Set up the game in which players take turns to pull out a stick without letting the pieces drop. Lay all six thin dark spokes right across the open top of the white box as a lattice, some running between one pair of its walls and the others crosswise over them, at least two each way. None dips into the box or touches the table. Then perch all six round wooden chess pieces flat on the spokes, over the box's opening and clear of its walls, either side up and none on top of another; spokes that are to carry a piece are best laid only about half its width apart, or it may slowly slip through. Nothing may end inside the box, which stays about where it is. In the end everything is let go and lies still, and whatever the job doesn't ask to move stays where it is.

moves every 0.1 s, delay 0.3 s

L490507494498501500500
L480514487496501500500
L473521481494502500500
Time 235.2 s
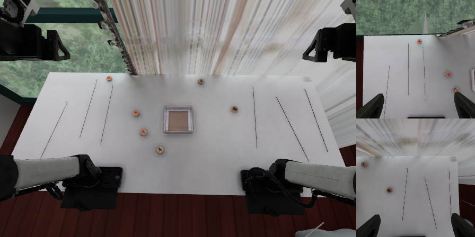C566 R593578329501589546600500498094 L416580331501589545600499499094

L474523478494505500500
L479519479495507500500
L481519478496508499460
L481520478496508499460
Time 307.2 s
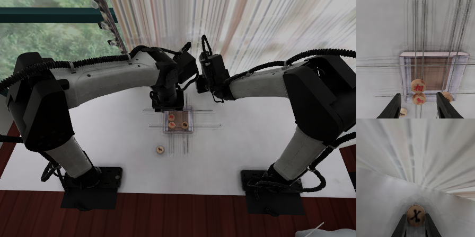C566 R526647363481571568596499528023 L493636319503600503600497503048

R496477483500505502500 L469488528516504502500
R496482480500506502500 L468488531517504501500
R494482476500506502500 L460489533518503501500
R497484479500505502500 L466488529516502502500
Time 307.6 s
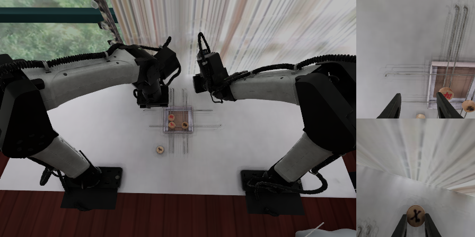C566 R523641359482571569596499526023 L480635324500600510600500505048

R500488477499506502500 L469487530517503502500
R503493475499507501500 L469487532518504502500
R501495470498507501500 L462488534519504502500
R501494475499506501500 L467486530517503502500
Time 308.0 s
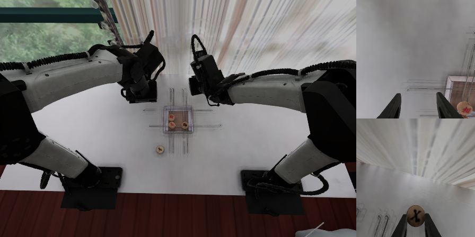C566 R519637355483569570597499524023 L470635330500598519600499505048

R502493477499506501500 L470485531518503502500
R503493476499507501500 L469485532519504502500
R502494471499507501500 L463487535520503502500
R503494476499506501500 L469485530518502502500
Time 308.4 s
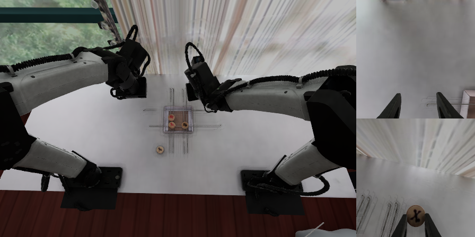C566 R517637349485570570598499522023 L460636337500596528600499505048

R505494476499507500500 L472484531519503502500
R505494476499508500500 L471483533519504502500
R503494472499508500500 L465483536521503502500
R504493477499506500500 L471482531518503502500
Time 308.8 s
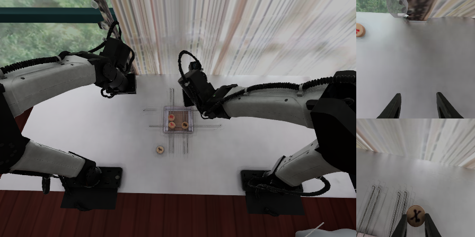C566 R514637342486570570598500519023 L450636344499593538600499505048

R506493478500507500500 L475481530519504501500
R506492477500508500500 L475480533519505501500
R504492474500508500500 L469481535521505500500
R504492477500506500500 L475481530518504501500
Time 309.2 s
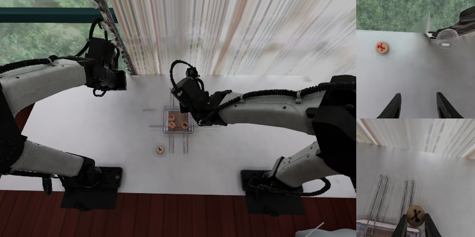C566 R512637336489570570599500516023 L439637350497588547600501506048

R505491478500507501500 L477489530518505501500
R504490476500509501500 L477495532518505501500
R503489476500508501500 L477500530517505501500
R499489473501508501500 L478509527516503502500
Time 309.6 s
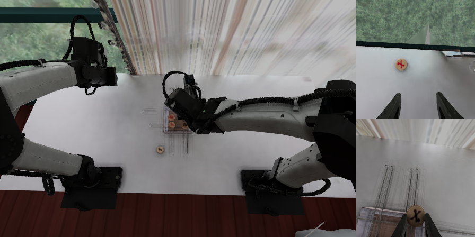C566 R510638330491570570599499514023 L430636356496583556600500507048

R500490476501509501500 L487509523517504502500
R501491479501509500500 L492507521516504502500
R504497483501508499500 L493504518515503502500
R507503487500507497500 L495499518514503502500
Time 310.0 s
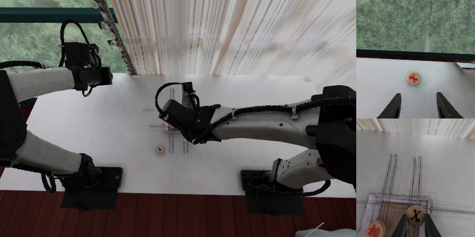C566 R508638323493571570599500510023 L423639362497577564600499506048

R509507489500506496500 L496497516513503502500
R509504492500505496500 L497495513511502502500
R508502496501504497500 L497495511510502502500
R509503498501504497500 L497496509508502501500
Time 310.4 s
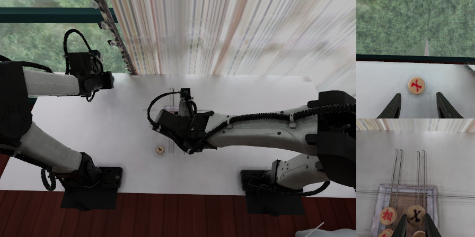C566 R505638316494570571600503506023 L421647365498573569600499503048

R509505499501503497500 L497499508507501501500
R509505498500502497500 L497498506506501501500
R508506498501502497500 L497499506506501502500
R508507498501502498500 L497499506506501502500
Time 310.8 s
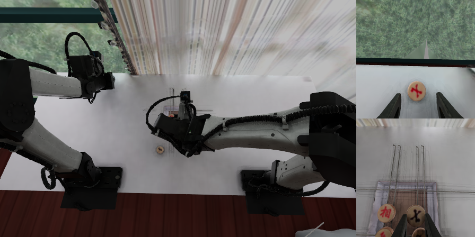C566 R505640315495570571600503504023 L421648366499570571600499503048

R508507498501502497500 L497497506506501502500
R509505498501502497500 L497495505506501502500
R509504498501502498500 L498495504505501502500
R509503498501502498500 L498495504505501502500
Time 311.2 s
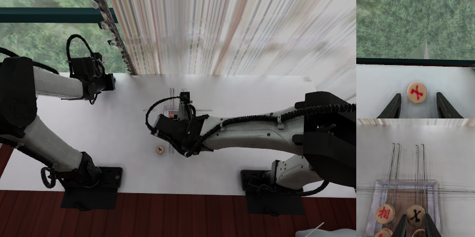C566 R505641315496570571600502504023 L421650366499569572600499503048

R509503498501502498500 L498495504504501502500
R510503498500502497500 L497495503504501501500
R509502498500502497500 L498495503504501501500
R507501498 L498496503503501501500
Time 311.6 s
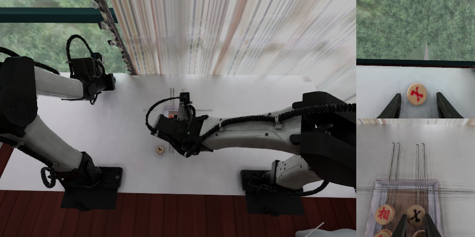C566 R505641315496570571600502504023 L421650367499569573600499503048

R506501498 L499496503
R505501498 L500497502
R504501498
R503501499
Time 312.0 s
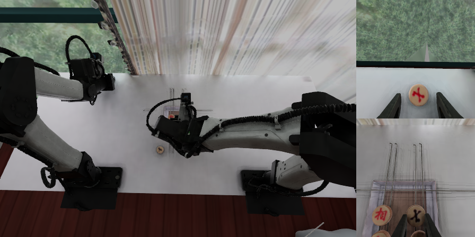C566 R506642315497569572600502502023 L420649367498567574600500502048

R502501499
hold
hold
hold
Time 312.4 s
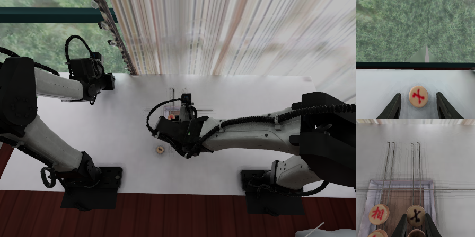C566 R507642315498570572600501502023 L420649367499566575600500501048

hold
R499501500 L500499501500500500469
R499502500 L500499500500500500469
R499503500500500501526 L499499500500499500484
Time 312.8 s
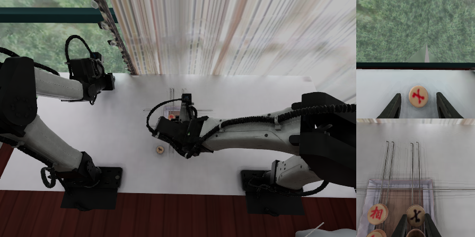C566 R507642315499570572600500502023 L420649367499566575600500501048

R499502500500500501526 L500500500500500500494
R499502500500500501516 L500499500500500500494
L499499500500499500494
L500500500500500500504
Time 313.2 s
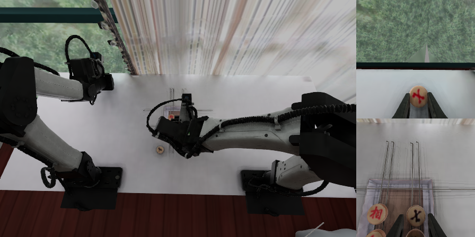C566 R507642315499570572600500502040 L420649367499566575600500501023

L500500500
L500499500
L500500500
R499488500 L500491500
R498474500 L500482500
R500462501 L501473500
R500450502 L502464500
R509450504501500504500 L513460496
R521458505 L524463488
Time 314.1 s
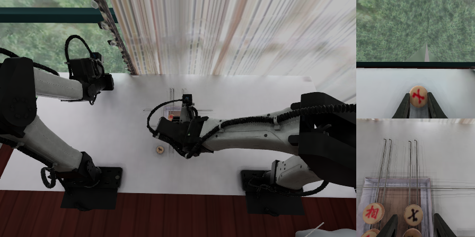C566 R508642315500570571600498502048 L420649367499567574600500501023

R522471503 L522475487
R526482503 L526486482
R527489502498498497500 L525496477497495500500
R529489502498497497500 L531500471497495500500
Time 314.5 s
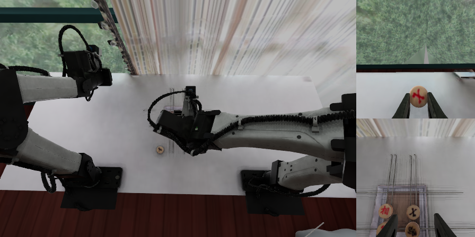C566 R510630315497569572600503501048 L425638366501565576600500499023

R521488502499497499500 L521500476498494500500
R519488501499497500500 L518499477498493501500
R520490501498497500500 L519499477499492501500
R524490502498497500500 L527499472499493501500
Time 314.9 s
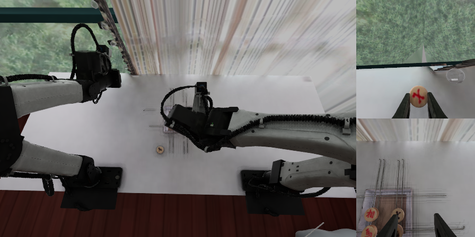C566 R518628317500569573600501500048 L436635361504566575600499495023

R518489502499497501500 L520500476499494501500
R517489501499497501500 L516500477499492501500
R518490501499497501500 L517500476500492501500
R522490502498497501500 L524500472500492501500
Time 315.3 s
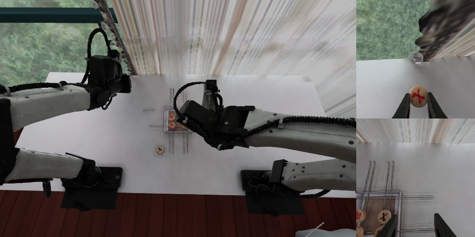C566 R525627317501569572600499500048 L447635355505566575600499495023

R517490502499497502500 L517499477500493501500
R516491502499496501500 L514498479500492502500
R517492501499496501500 L515498478501491502500
R521492502499496501500 L523496475501492502500
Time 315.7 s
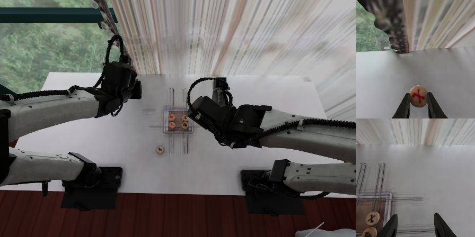C566 R531625318501569572600499499048 L458635348505567574600499494023

R514490502499496502500 L517494482502493501500
R514490502499496502500 L515493485502491501500
R515492501499495502500 L519492486503491501500
R520492501499496502500 L527494481502492502500
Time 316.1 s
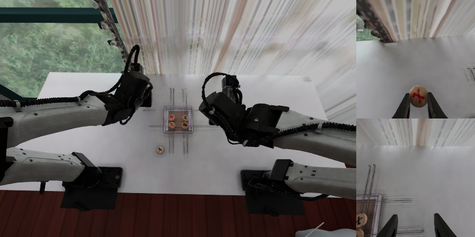C566 R538625319502569572600498499048 L467637340505568573600499493023

R514492501500496502500 L519497485502493503500
R514491502500495502500 L515499485501491503500
R518493501500495502500 L516499483502491504500
R520492502500495502500 L520498483502492504500
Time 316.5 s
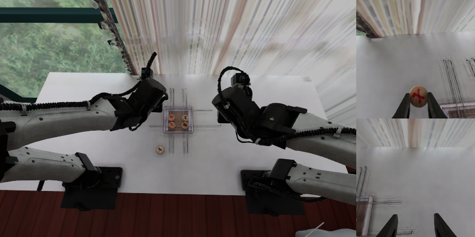C566 R545623320502570572600499498048 L478635335506567574600497494023

R523490503501494503500 L523499480502493504500
R524490504500494502500 L518500483503492504500
R517492502500493502500 L509501488503492504500
R512491502501492502500 L502503492503493504500
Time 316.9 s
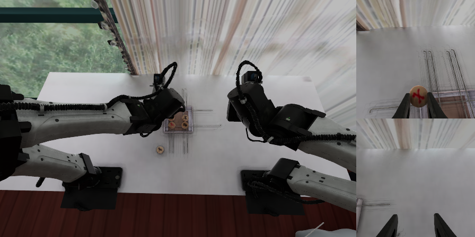C566 R553623321503570571600499497048 L487635329506568573600497495023

R510493501500491502500 L497504495503493505500
R513493502501493502500 L499504496504494505500
R507492501501493502500 L500502497504495505500
R503492500502492502500 L497502499504496504500
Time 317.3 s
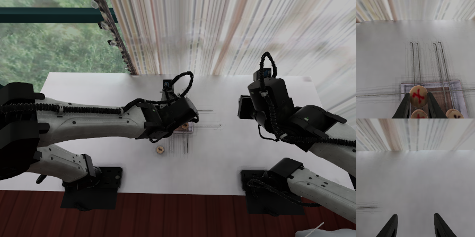C566 R561622323503571571600499496048 L494637324505569572600496497023

R502492501502492502500 L494501501504496504500
R503492501502493503500 L493502502504496505500
R502492501502494503500 L493504502504496505500
R500492501502493503500 L494504502504497505500
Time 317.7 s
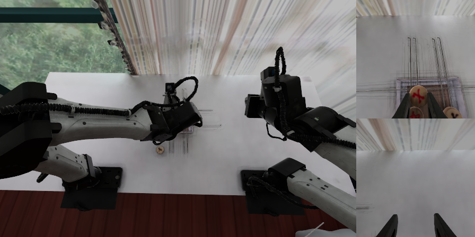C566 R566622323503571570600499497048 L495639323503569572600496499023

R498492501503494502500 L494505502505497504500
R495492500503494502500 L494505502505497503500
R493492500503494503500 L494505502505497503500
R494491500503495503500 L492504501505497504500
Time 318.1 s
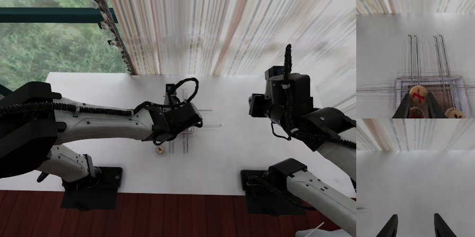C566 R569622324503572569600499497048 L495640323502570572600497499023

R494491500503495503500 L491504500504497505500
R494491500503495503500 L490504500504497505500
R495492501503496502500 L490504500504497505500
R497495501502497501500 L490504500504497505500
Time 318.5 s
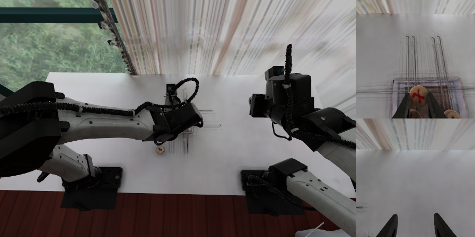C566 R569622323502572569600499499048 L496641324503569572600496499023

R498497501 L491503500503497505500
R499497501 L494501500503498503500
R500498502 L495499501502499502500
R500498502 L496500500
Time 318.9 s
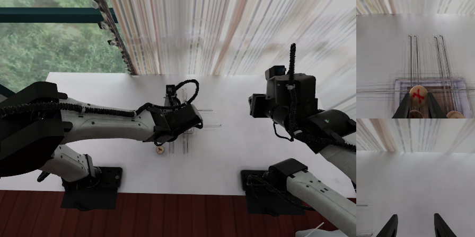C566 R568620323498571571600500502048 L495642323501568573600498500023

R500498502 L498500500
R500498502
R500498502
R500498502
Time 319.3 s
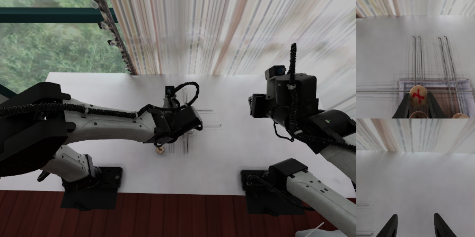C566 R568620323498571571600500503048 L494642324499566575600500502023

R500498502
R500498501
R500498501
R499498501
R499498501
R499498501
R499498501
R499498501
R499498501
R499499501
hold
L500501500
L500502500
L500502500500500500525
L500502499500500500525
L500502499499500500516
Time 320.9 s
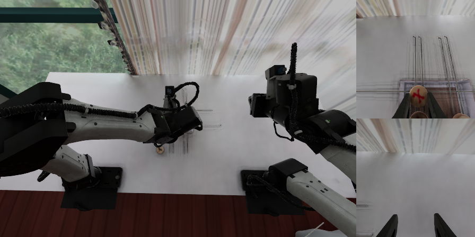C566 R568620323498570571600501503048 L494642324499566575600500502023

hold
hold
hold
hold
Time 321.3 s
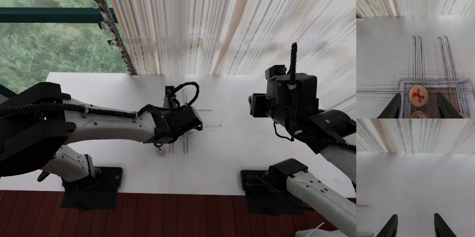C566 R568620324498570571600501503048 L494642324499566575600500502047

hold
L500487500
L500471500
L500460494496500499500
L503449489493500497500
L498458476486500496492
L491475463480500498492
L489490466482500500495
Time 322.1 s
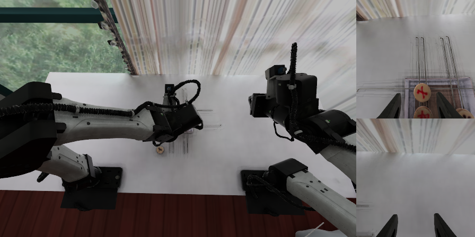C566 R568620324498570571600501503048 L493637323497568573600503501048

L487496461480499500500
L488495458478499499500
L493491467483499497500
L494488464481498496500
